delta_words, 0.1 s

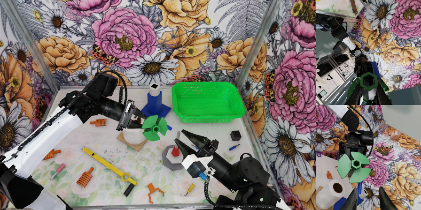R 71 484 288, -76 -23 61, 54 -75 39, 33. L -29 514 357, 92 31 -23, 38 -61 69, 22. Camera 876, 0 76 65, 100 0 0

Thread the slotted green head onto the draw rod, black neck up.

R right 8 up 3 away 2 tipaway 7 cw 3 tipleft 3 open 1 L right 0 tipaway 0 close 22
